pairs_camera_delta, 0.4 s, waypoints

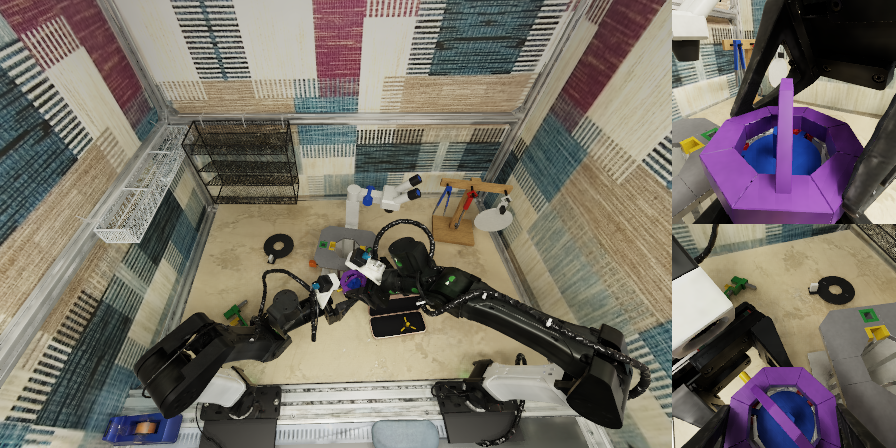R 51 147 719, -75 14 65, 35 -74 57, 66. L 38 176 754, 89 -35 28, 45 69 -57, 56. Camera 884, -1 -63 -77

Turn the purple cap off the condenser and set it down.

R: position x=-1 y=-1 z=+0 rotation rx=-0.3 ry=-9.2 rz=-11.8 grip=-10 | L: rotation rx=+0.1 ry=+0.2 rz=-0.4 grip=-6
